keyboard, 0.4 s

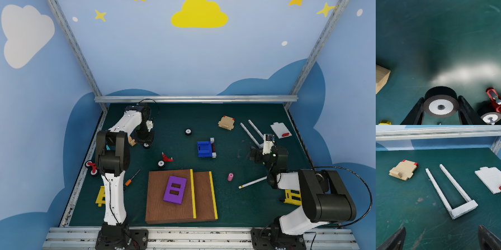R 350 814 509, 0 45 89, 100 1 -1, 92. L -225 847 555, 0 100 0, 98 0 -18, 41. Camera 892, -1 78 63, 100 1 0

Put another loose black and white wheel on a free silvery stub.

L> d26 r24 s10 q2 x41
